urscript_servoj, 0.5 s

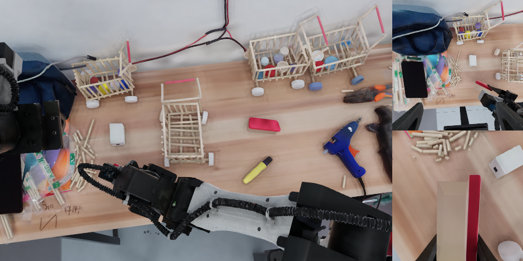R joints 63 102 55 -10 9 -1, 209 127 41, 37 40 -84, 85 -50 14, 40. L joints 10 77 95 -83 7 11, 276 256 300, 44 -4 -90, -6 -100 2, 90. Camera 53 24 816, 33 -4 -94, -13 -99 0
servoj([1.0975, 1.7870, 0.9529, -0.1779, 0.1485, -0.0174]) # right
rq_move(146) # right
servoj([0.1665, 1.3400, 1.6517, -1.4402, 0.1174, 0.1947]) # left
rq_move(12) # left

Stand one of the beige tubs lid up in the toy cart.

servoj([0.9170, 1.4100, 0.5906, 0.3043, -0.1046, -0.8697]) # right
rq_move(161) # right
servoj([-0.3034, 1.0926, 1.4009, -1.2011, 0.1024, 0.0722]) # left
rq_move(69) # left
